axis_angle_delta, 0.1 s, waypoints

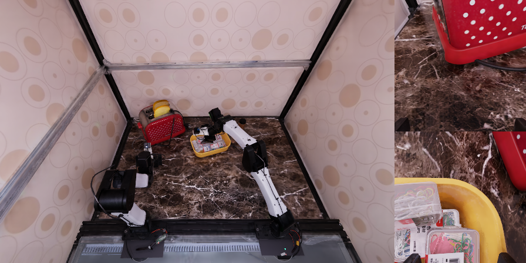R 501 35 70, 14 61 -78, 94 16 29, 63. L 378 341 62, 86 19 -47, 15 -98 -12, 94. Camera -140 57 880, 65 0 -76, 0 -100 -1

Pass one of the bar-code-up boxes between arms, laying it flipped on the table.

right position: -0.1 -0.1 -1.2; rotation: -0.43 0.78 0.45 0.5; gripper: 6.2
left position: 0.0 0.0 0.0
